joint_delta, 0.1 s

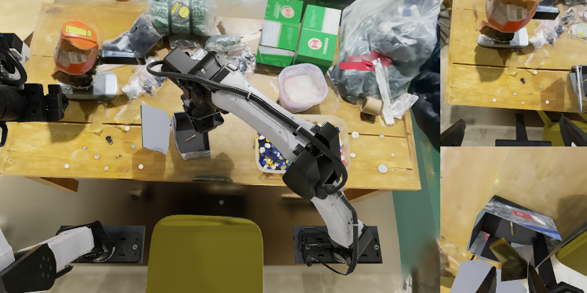R joints 49 133 131 -81 -3 111, 303 58 118, 3 14 -99, -87 -48 -9, 29. L joints 13 77 98 -85 5 11, 267 359 300, 46 2 -89, 3 -100 0, 92. Camera -6 6 851, 32 0 -95, 0 -100 0

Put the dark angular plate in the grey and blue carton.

R520571604479480502471
